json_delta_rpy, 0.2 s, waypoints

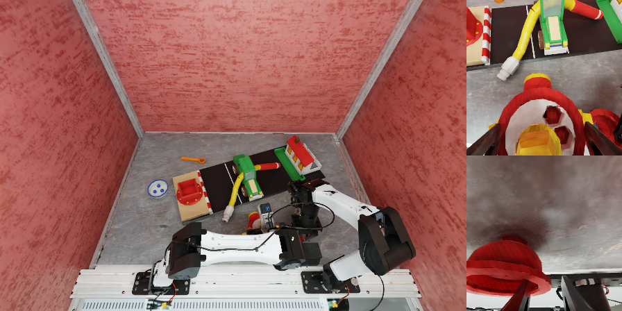R 144 -220 53, -35 2 -94, -5 -100 0, 31. L 141 -53 166, 70 13 -71, 20 -98 2, 83. Camera -119 58 886, 63 -1 -78, -1 -100 1

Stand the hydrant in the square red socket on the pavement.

{"right": {"position": {"x": 0.1, "y": -0.1, "z": 0.0}, "grip": 0.33}, "left": {"position": {"x": 1.3, "y": 3.0, "z": -3.3}, "rotation": {"roll": 1.0, "pitch": 0.4, "yaw": 0.3}}}
